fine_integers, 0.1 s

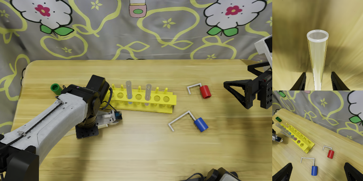R 257 -302 271, 64 43 -64, 43 -89 -16, 95. L 249 142 25, -2 25 -97, -100 -9 0, 47. Camera 76 -9 712, 39 -6 -92, -15 -99 0
25704,-30239,27060,-25327,-4835,-11188,9452,24889,14249,2505,-21784,20003,2798,4707

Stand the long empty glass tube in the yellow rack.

25702,-30242,27053,-25332,-4816,-11178,9460,24990,14438,1980,-21748,20015,2722,4764
